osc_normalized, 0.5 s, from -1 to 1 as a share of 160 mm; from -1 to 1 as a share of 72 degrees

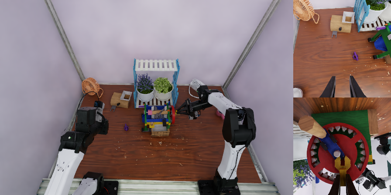R 380 -132 143, -3 88 -47, -100 -1 5, 10. L 258 276 240, 71 -7 -70, -11 -99 -1, 24. Camera -115 58 882, 64 0 -77, 0 -100 0

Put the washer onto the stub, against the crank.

[0.009, -0.004, 0.000, -0.001, -0.007, -0.003, 1.00, 0.000, 0.000, 0.000, 0.000, 0.000, 0.000, 0.50]
